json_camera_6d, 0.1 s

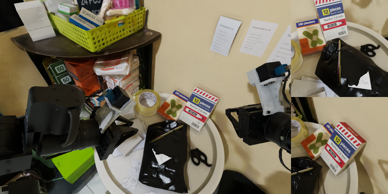R 225 35 372, -15 -20 97, 98 -14 12, 44. L -37 78 389, 74 3 67, 49 65 -58, 24. Camera 534, -1 -68 -73
{"right": {"position": [0.225, 0.035, 0.372], "rotation": [-0.112, -0.970, -0.214, 0.982, -0.141, 0.122], "gripper": 0.044}, "left": {"position": [-0.037, 0.078, 0.389], "rotation": [0.450, -0.760, -0.469, 0.493, 0.649, -0.579], "gripper": 0.024}}

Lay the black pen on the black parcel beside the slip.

{"right": {"position": [0.224, 0.035, 0.372], "rotation": [-0.114, -0.970, -0.214, 0.982, -0.143, 0.123], "gripper": 0.044}, "left": {"position": [-0.078, 0.067, 0.389], "rotation": [0.431, -0.802, -0.414, 0.594, 0.598, -0.539], "gripper": 0.024}}
